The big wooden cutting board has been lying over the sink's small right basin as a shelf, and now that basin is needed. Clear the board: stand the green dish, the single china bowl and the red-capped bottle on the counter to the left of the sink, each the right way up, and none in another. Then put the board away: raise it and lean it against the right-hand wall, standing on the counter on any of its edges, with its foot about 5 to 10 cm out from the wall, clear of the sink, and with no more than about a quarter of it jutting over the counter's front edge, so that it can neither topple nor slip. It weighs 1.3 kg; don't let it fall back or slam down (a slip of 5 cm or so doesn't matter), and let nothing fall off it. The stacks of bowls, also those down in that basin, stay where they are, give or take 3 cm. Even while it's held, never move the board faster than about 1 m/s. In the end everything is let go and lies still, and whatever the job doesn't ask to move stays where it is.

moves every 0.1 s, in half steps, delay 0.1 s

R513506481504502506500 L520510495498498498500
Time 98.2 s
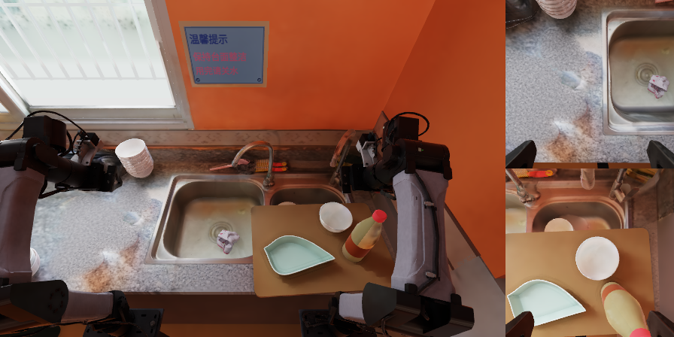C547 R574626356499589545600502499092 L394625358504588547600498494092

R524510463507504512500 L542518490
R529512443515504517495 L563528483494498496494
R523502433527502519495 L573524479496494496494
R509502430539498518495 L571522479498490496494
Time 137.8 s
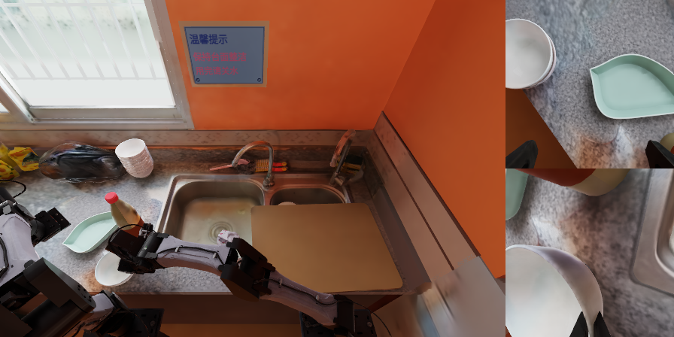C547 R402693326442580514582557510005 L347658332464588532563497578090

R502508502
R506510500
R506508498
R506508498
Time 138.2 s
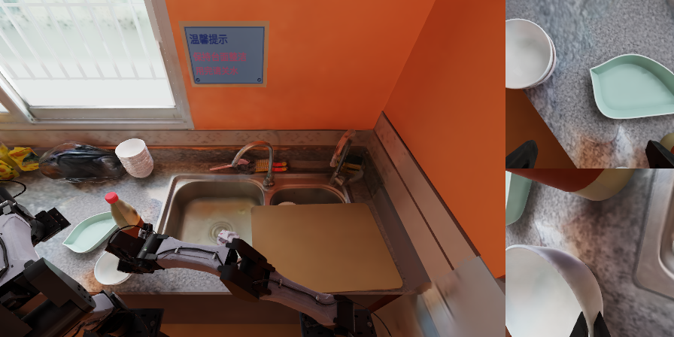C547 R401693327441579516581558510005 L347658332464588532563497578090

R510508498
R510508498498498494495
R510508496498498494495
R510508496498498494495
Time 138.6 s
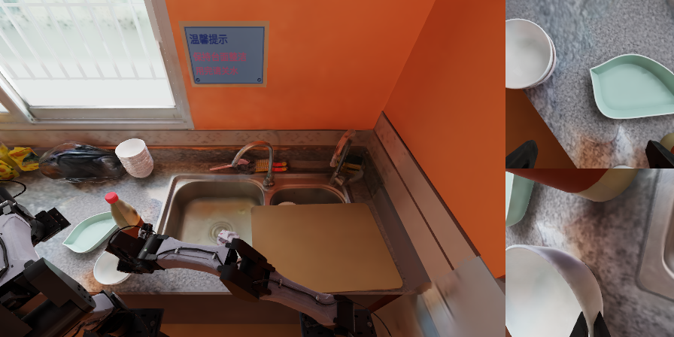C547 R401693327441579516580559510005 L347658332464588532563497578090

R510506496498500494495
R510506496498500494540
R510506496498498494540
R510506498498498494538
R504502498498500496513
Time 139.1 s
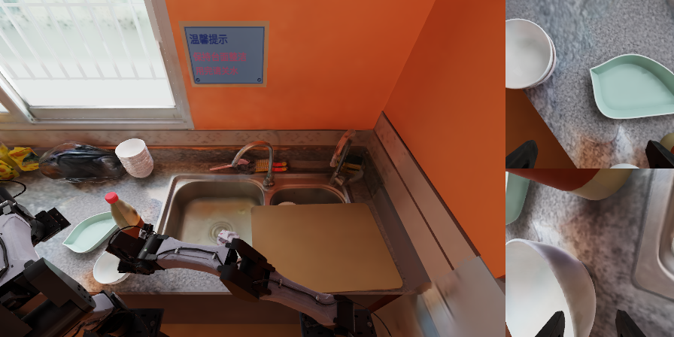C547 R402694327443580515582557510049 L347658332464588532563497578090

R500498498500500500506
R496494500
R494494500
R494496500
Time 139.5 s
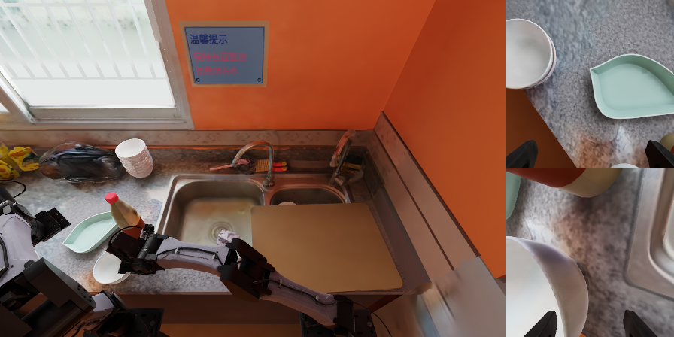C547 R403695326444581515583555510055 L347658332464588532563497578090

R496478500
R500462500500500506500
R504438500502500508500
R508414500502500510500
R524402499502500510500
R538396500502500510500
R559412513506498500500
R565430529512498491500
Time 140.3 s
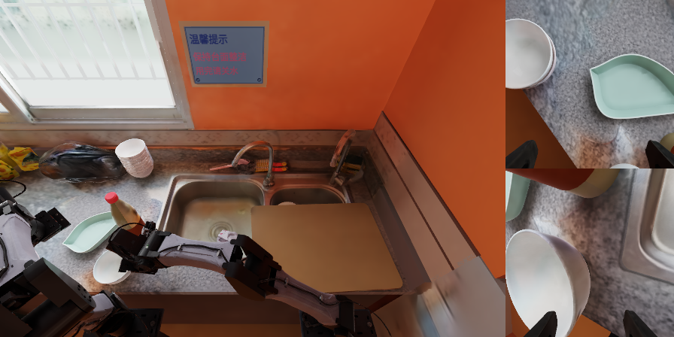C547 R408686325444582515583555510055 L347658332464588532563497578090

R574456541517496479500
R593480554522498465500
R605494561526500457500
R609498561528500451500
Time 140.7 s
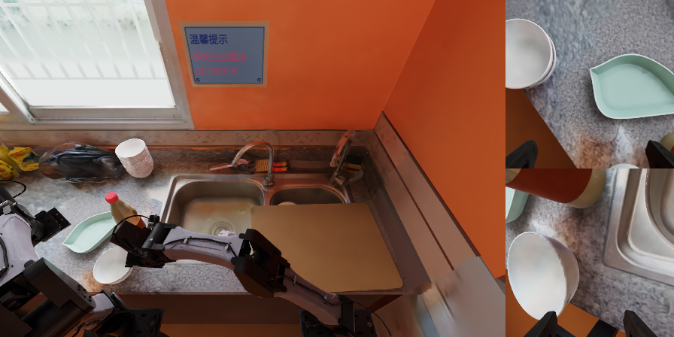C547 R417684330453586519588545515055 L347658332464588532563497578090

R611492559530498449500
R609486559532498448500
R605480561534498448496
R601478565534498448500
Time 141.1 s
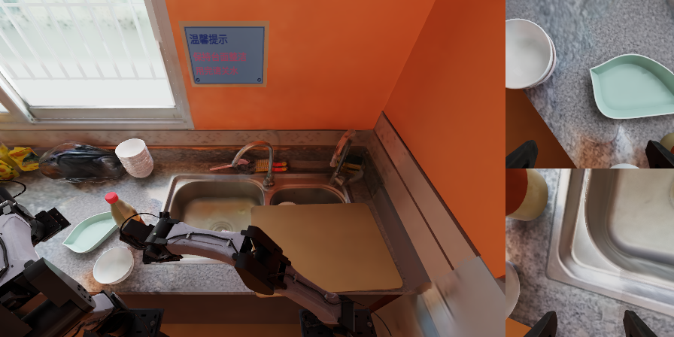C547 R430688336474592528596520520054 L347658332464588532563497578090

R601480565534498448500
R603490565533498444500
R607500563531498441500
R607504561531498439500
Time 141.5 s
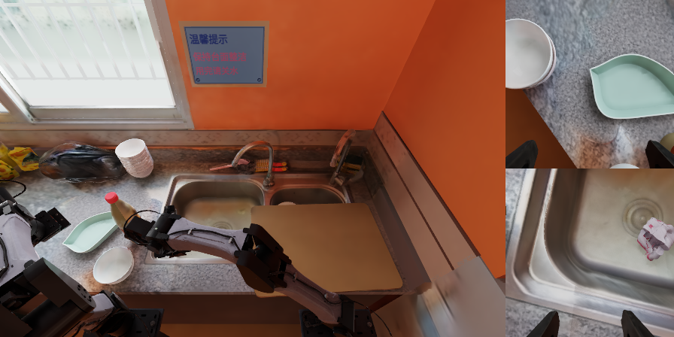C547 R441685343492591541597498523052 L347658332464588532563497578090

R605510561531498439500
R605516561531498437500
R611522559531498433495
R617528557531498429495
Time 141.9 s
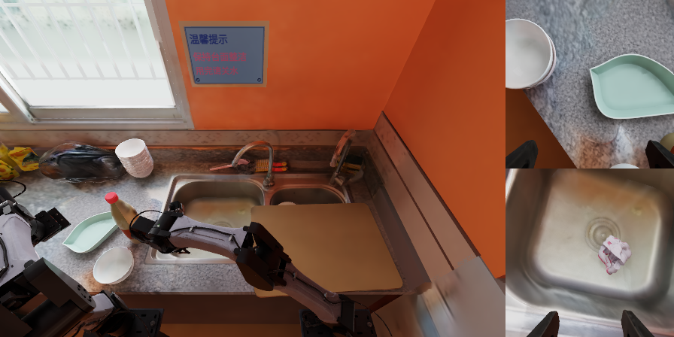C547 R452685351510584553594475522050 L347658332464588532563497578090

R619530557531498429500
R619524559531498429500
R617518561531498431500
R613512561531498433500
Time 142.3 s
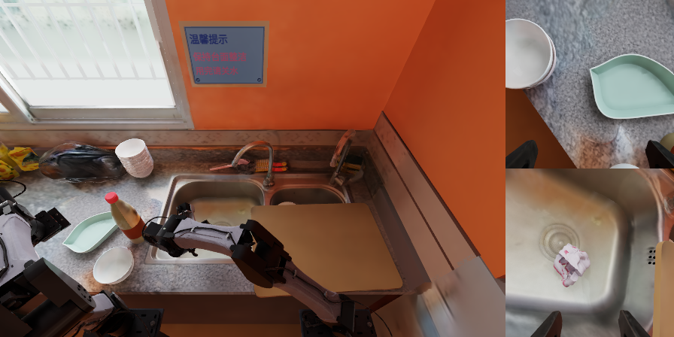C547 R465689358530571563584449518047 L347658332464588532563497578090

R586506546524498447500
R576504541522496453500
R568504537520496457500
R570506535520496457500
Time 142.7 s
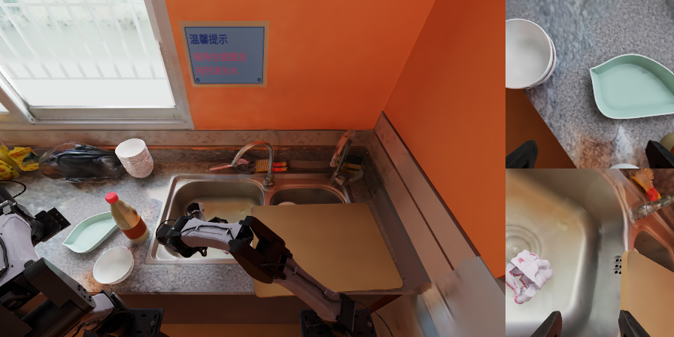C547 R476691363542559569572432514047 L347658332464588532563497578090

R554496534519498467500
R549494530517498471494
R543494526515498473494
R545498522511498473500
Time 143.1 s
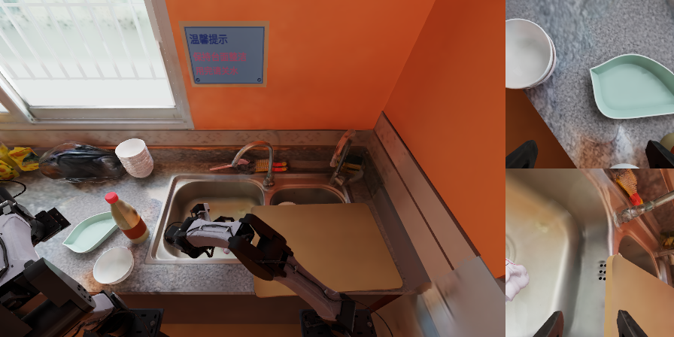C547 R481692366547551572566425510042 L347658332464588532563497578090

R541494522511498475500
R541494520511498477500
R539492520511498477500
R537490518511498477500
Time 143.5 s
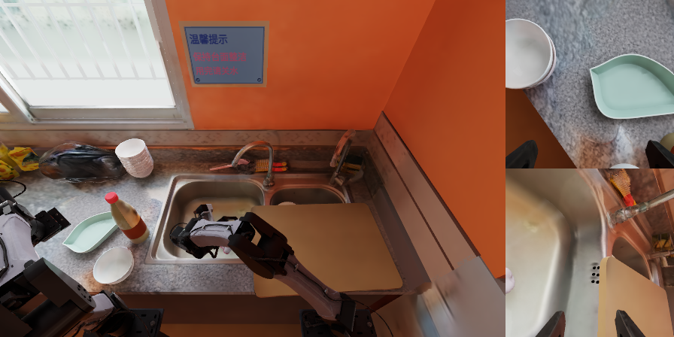C547 R484693368549546574561422508042 L347658332464588532563497578090

R533486519509498480500
R531486515509498482500
R527486511507498484500
R522484509505498486500
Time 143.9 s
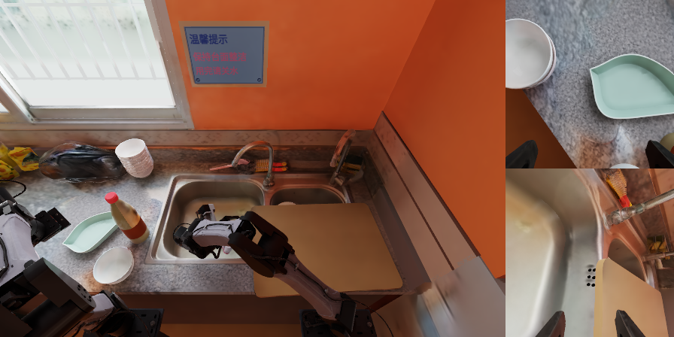C547 R486694369550544575559420507042 L347658332464588532563497578090

R520482509505500486500
R522480509505500486500
R522480507505500488500
R520484505505500488500
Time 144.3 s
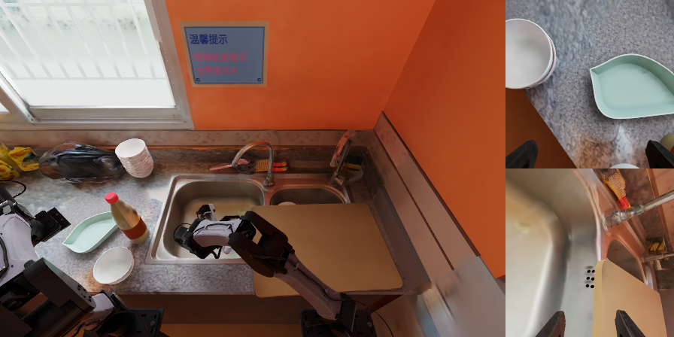C547 R487693370551542575558419506042 L347658332464588532563497578090

R516486501502500490500
R510486500502500494500
R506490498
R504494498
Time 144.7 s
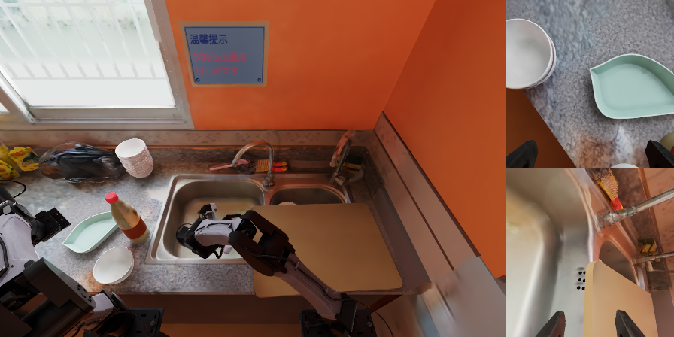C547 R489692370552538576554416505042 L347658332464588532563497578090

R502494500
R500496500
R498494500
R498494500
R498496500
R498496500
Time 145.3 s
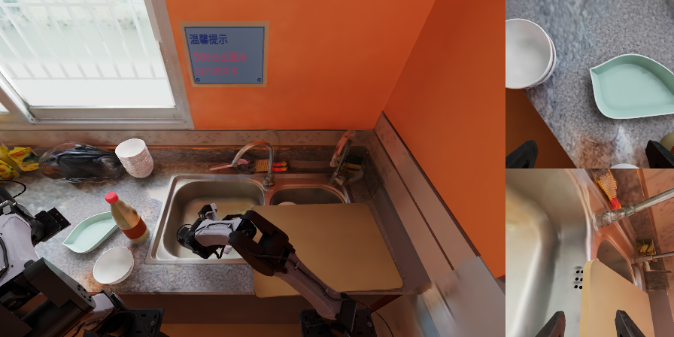C547 R489692370553538576553416505042 L347658332464588532563497578090

hold
hold
hold
hold
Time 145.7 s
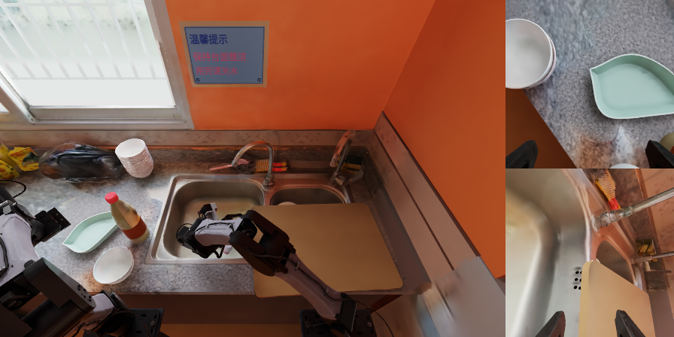C547 R489691370552538576554416505042 L347658332464588532563497578090

R510510506500500498500
R523518511500500496500
R537530514500500490500
R539536518501500484500
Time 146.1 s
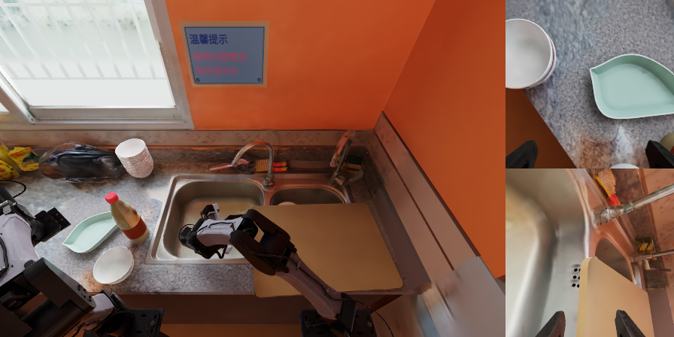C547 R493694370555538575552415505042 L347658332464588532563497578090

R537534516503498484500
R531532513503496486500
R526532509503496486500
R518522509504496492500
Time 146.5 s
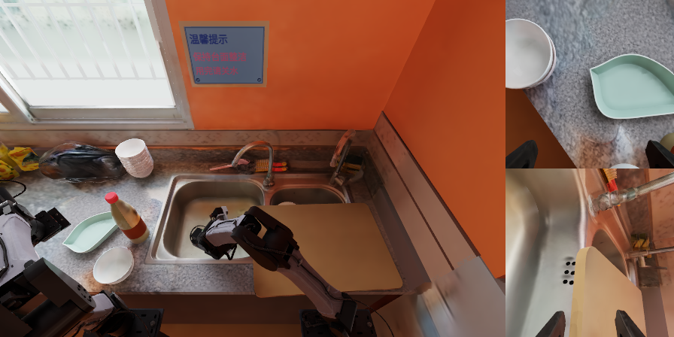C547 R501699371558534574544410506042 L347658332464588532563497578090

R510514510506496498500
R510512508
R506506510506496502500
R500502510506498502500
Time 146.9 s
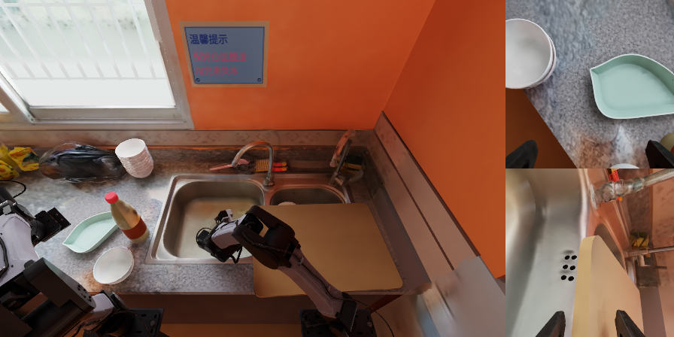C547 R505701371558532575542410506042 L347658332464588532563497578090

R500502510
R502506510
R506508508
R504506508
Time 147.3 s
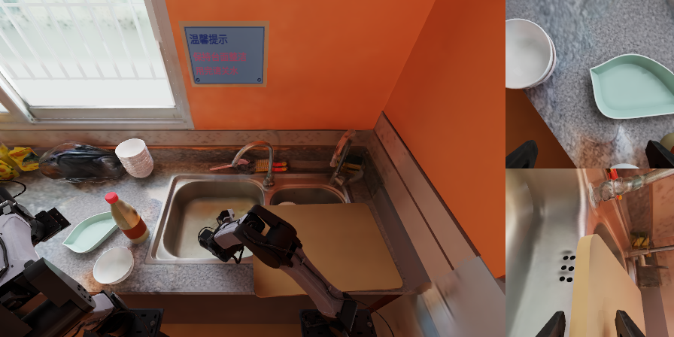C547 R506702372558532575542410505042 L347658332464588532563497578090

R496500508
R496500506
R496500506
R496500506
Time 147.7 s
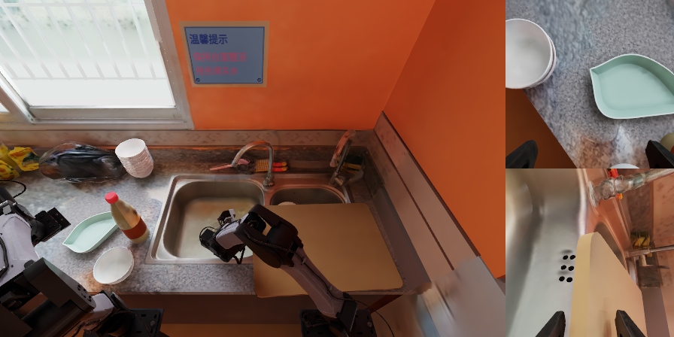C547 R506702372558532575543410505042 L347658332464588532563497578090

R496502506
R498500504
hold
hold
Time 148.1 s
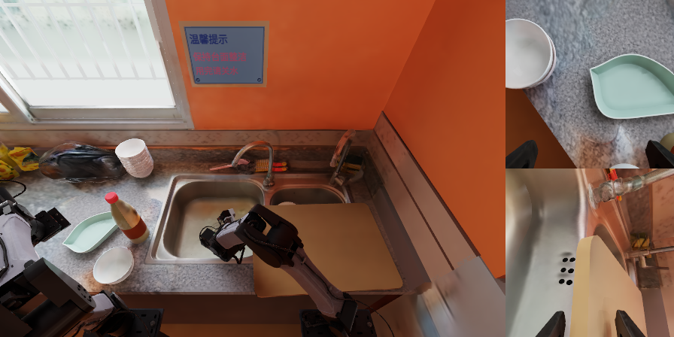C547 R506702373558531576543410504042 L347658332464588532563497578090

hold
hold
R500502500500500500475
R500502500500500500475
